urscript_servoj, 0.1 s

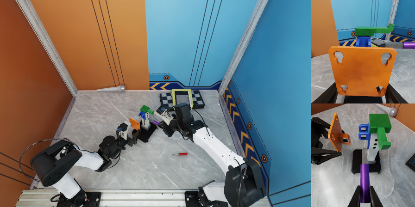R joints 24 77 57 -24 -24 -22, 314 -91 198, 43 64 -64, 83 -56 1, 14. L joints -41 96 21 70 -8 0, 324 54 152, 83 -55 -7, -55 -83 -1, 70. Camera -126 -66 896, 64 0 -77, 0 -100 0
servoj([0.4186, 1.3457, 0.9925, -0.4181, -0.4247, -0.3832]) # right
rq_move(217) # right
servoj([-0.7133, 1.6678, 0.3722, 1.2197, -0.1312, 0.0046]) # left
rq_move(63) # left

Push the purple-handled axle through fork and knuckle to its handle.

rq_move(255) # right
servoj([-0.7158, 1.6850, 0.3918, 1.2910, -0.1245, -0.0077]) # left
rq_move(97) # left
